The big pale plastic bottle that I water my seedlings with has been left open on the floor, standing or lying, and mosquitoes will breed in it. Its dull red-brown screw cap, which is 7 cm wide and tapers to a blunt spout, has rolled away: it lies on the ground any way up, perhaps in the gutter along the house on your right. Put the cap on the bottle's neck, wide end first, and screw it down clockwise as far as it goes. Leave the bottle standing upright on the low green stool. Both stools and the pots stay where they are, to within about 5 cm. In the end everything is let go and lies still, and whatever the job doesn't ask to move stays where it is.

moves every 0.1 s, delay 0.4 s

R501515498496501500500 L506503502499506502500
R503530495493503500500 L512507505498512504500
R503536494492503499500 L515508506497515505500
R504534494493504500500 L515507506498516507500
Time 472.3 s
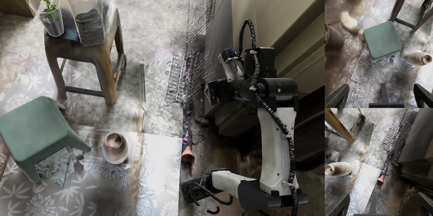C566 R566657337488588547595497530094 L404653284485587547595500531094

R504531495495505500500 L513505506498516508500
R505533495495506500500 L513505505498517509500
R505523496498505500500 L509501504500513508500
R505523497498505499500 L509502504500513508500
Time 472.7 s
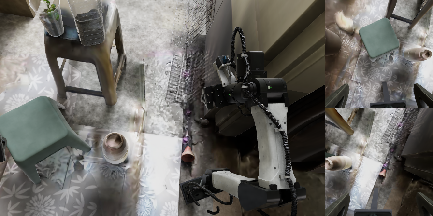C566 R566668335489593536596499529094 L408656285489588545598501521094

R505526497497505499500 L510503504500514508500
R506534495494506499500 L513503504499516508500
R505525496496505500500 L509501503500513507500
R506527497495505499500 L509501503500513507500
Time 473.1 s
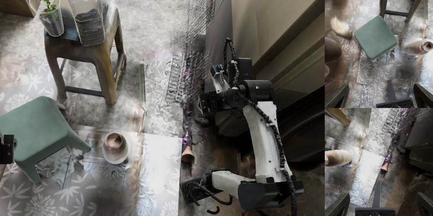C566 R567681333491596527597502526094 L413659287491589544600507507094

R506532497494505499500 L511503504500514507500
R506541495491506499500 L514505504499516508500
R505532497492505499500 L510502503500513507500
R505532498493505499500 L509502503500513507500
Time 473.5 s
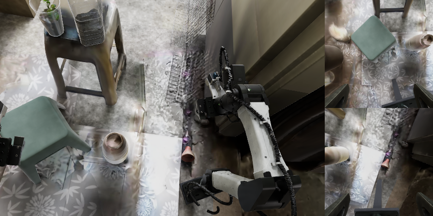C566 R568691331493597521597502522094 L417661289493590543599511493094

R505535497493505499500 L510503504500514507500
R506544493490506499500 L513505505499516508500
R505534494491505499500 L509504504499513506500
R505532496492505499500 L509504505499513507500
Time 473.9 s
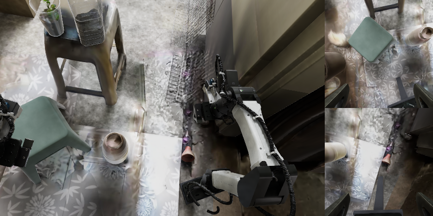C566 R569702329494599513598503519094 L422663290494591542597516480094

R505534496492505499500 L510506506498514507500
R506543492489506498500 L514509507497517507500
R506534492491505499500 L509508506497513506500
R505533493492505499500 L508509506497513506500
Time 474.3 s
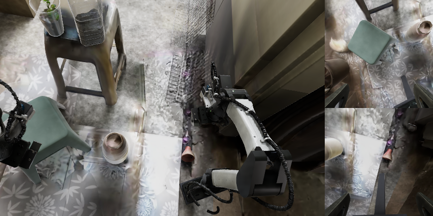C566 R571714327495600504599504514094 L426664291495591542592521466094

R506534494492505499500 L510509506497514507500
R505543490488506498500 L513511506497516507500
R505534490490505498500 L510509505497513506500
R505533490490505498500 L509509505497513506500
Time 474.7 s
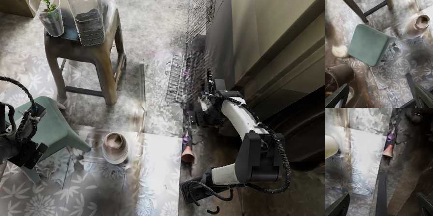C566 R572726326496600496599505510094 L430666292496591540585524453094

R506535491491505499500 L510509506497514507500
R506543488488506499500 L513510507497517507500
R505533487489505499500 L509509505497513506500
R504532488490504499500 L509509505497513506500
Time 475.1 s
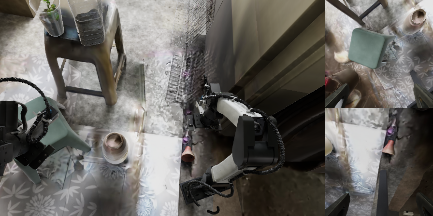C566 R573737324496599487600504506094 L435668293497592538577526442094

R504534489489505498500 L510510505497514507500
R505542487487505498500 L514511506496517508500
R505531489489505498500 L510509505497513506500
R505529495491505499500 L509509505497513506500
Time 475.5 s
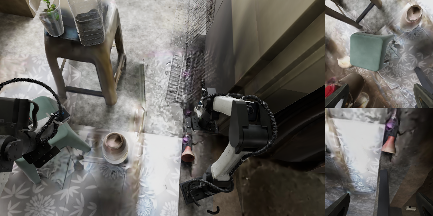C566 R574749323496598479600504502094 L438670295498593537567528432094

R505531498491505499500 L509508505497514507500
R505540494488505498500 L513510506496517507500
R504529490489504499500 L510509505497513506500
R504528489489504499500 L510507506498513506500
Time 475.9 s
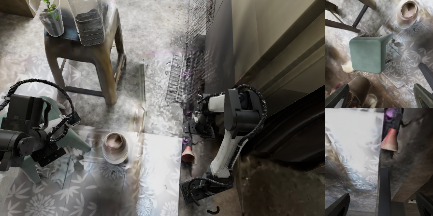C566 R575760318496595468600503498094 L443673296498594535557529423094

R504530490488505498500 L511506506498514507500
R504539488486506498500 L513508506497517507500
R503529484487504499500 L509506505497513506500
R503527483486504499500 L509504506498514506500
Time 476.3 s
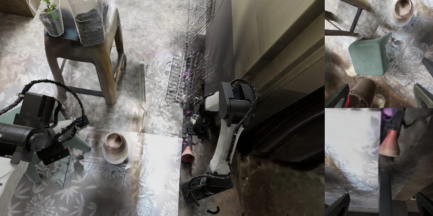C566 R576772318495592462600503494094 L446676297498595532545529416094

R503529486486505499500 L511503507498515506500
R503537485483506498500 L514504508498517507500
R502525478483505499500 L511502508499513506500
R501507474485503499500 L513503508499516507500
